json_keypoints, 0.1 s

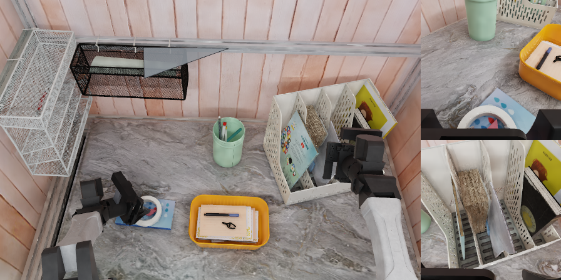R 342 -314 239, 76 -3 -65, -4 -100 0, 74. L 288 254 64, 53 -69 -49, -79 -62 3, 41. Camera -192 26 1134, 57 2 -82, 4 -100 0
{"right": {"points": [250.9, -311.0, 317.2, 343.7, -267.2, 239.1, 340.2, -361.1, 238.9]}, "left": {"points": [224.2, 337.4, 122.3, 263.9, 235.4, 64.6, 311.6, 272.9, 62.9]}}

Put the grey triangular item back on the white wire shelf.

{"right": {"points": [251.0, -311.0, 317.1, 343.6, -267.2, 238.9, 340.2, -361.1, 238.7]}, "left": {"points": [223.9, 340.8, 140.2, 264.2, 238.3, 83.3, 313.1, 276.6, 82.8]}}
